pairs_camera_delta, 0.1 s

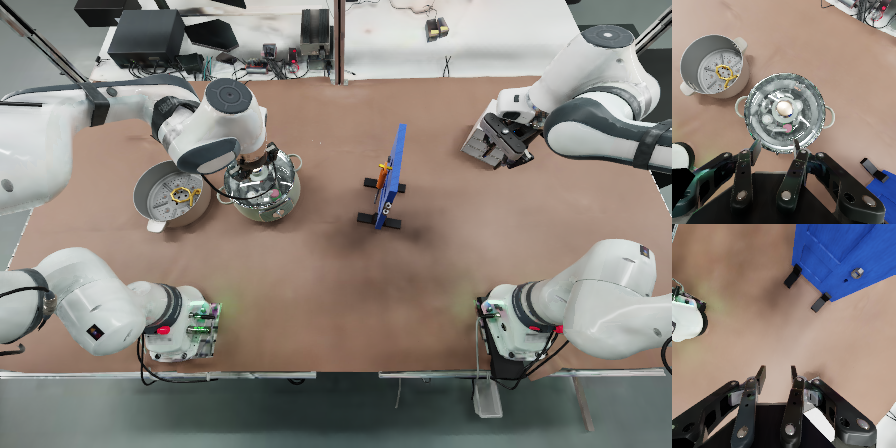R 443 -183 762, 1 35 94, -51 -80 30, 40. L -223 -149 774, -15 16 98, 79 -58 21, 54. Camera 935, -1 -35 -94

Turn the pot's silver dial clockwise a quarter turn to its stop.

R: position x=+0 y=+0 z=+0 rotation rx=-0.1 ry=-0.1 rz=+0.1 grip=+1 | L: position x=+7 y=+20 z=-10 rotation rx=+6.9 ry=-2.7 rz=+12.1 grip=+1
